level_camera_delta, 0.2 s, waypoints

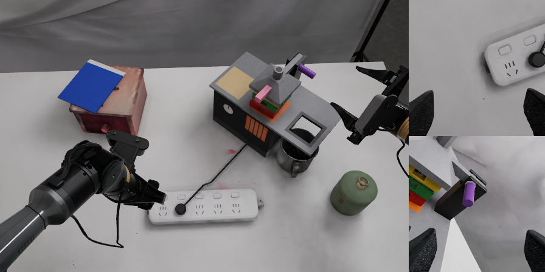R 288 589 458, -53 25 81, 47 -71 53, 78. L -146 701 285, 6 97 22, 95 1 -30, 79. Camera 847, 0 86 51, 100 0 0

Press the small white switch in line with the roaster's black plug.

R500500500500500500502 L501497502501500499501
